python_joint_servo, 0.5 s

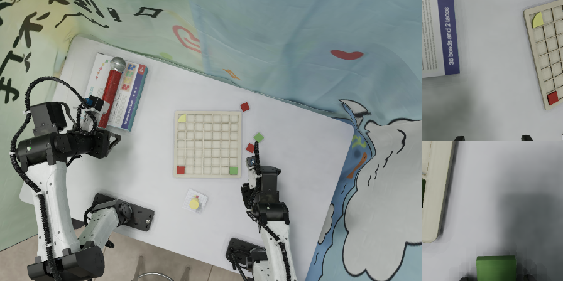R joints 19 78 34 -35 -3 -14, 216 -148 14, 17 11 -98, 54 -84 0, 37. L joints 33 76 67 -76 26 29, 229 292 172, 31 -33 -89, 0 -94 35, 39. Camera 272 18 1034, 4 1 -100, 31 -95 0
right.servo_j([0.325, 1.356, 0.595, -0.609, -0.048, -0.237])
right.gripper.move(0.037)
left.servo_j([0.582, 1.325, 1.170, -1.330, 0.455, 0.507])
left.gripper.move(0.039)

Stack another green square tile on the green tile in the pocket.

right.servo_j([0.327, 1.366, 0.596, -0.615, -0.042, -0.234])
right.gripper.move(0.019)
